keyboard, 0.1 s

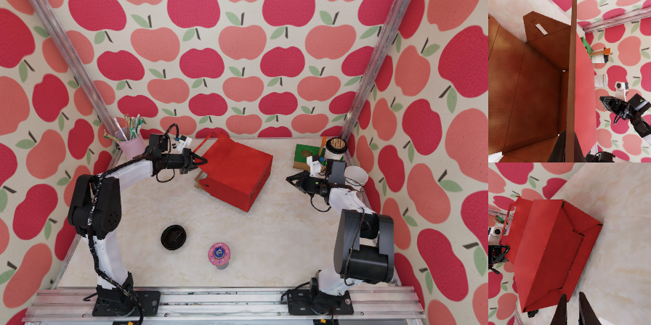R 161 721 522, -66 48 58, 61 80 4, 10. L -172 700 600, 88 37 28, 42 -90 -13, 3. Camera 861, -1 76 65, 100 2 0

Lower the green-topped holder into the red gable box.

R> d7 r6 w9 i1 e1 l2 z4 L> d4 r9 s2 i1 j2 x3
